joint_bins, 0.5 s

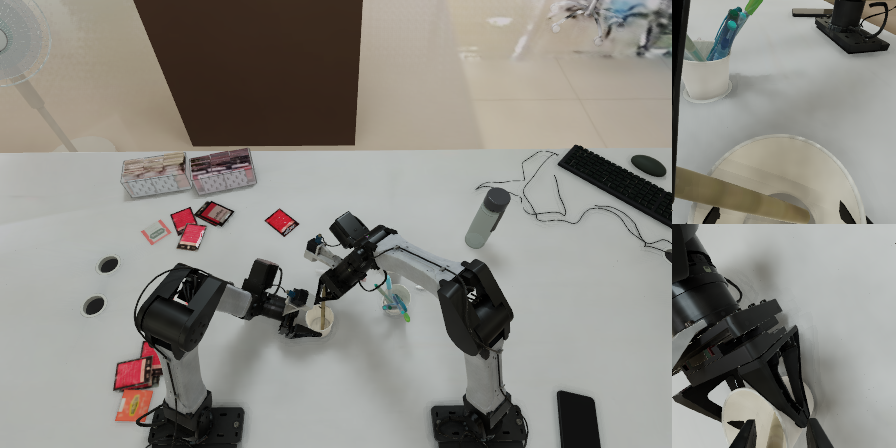R joints 39 114 86 -46 -34 -4, 275 33 92, -18 57 -80, 68 -52 -53, 31. L joints -23 110 39 12 70 57, 226 43 41, -20 -93 -30, -98 21 1, 63. Camera -128 7 976, 57 -1 -82, -1 -100 0

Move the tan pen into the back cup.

129 128 131 125 128 129 5 128 128 128 128 127 127 163
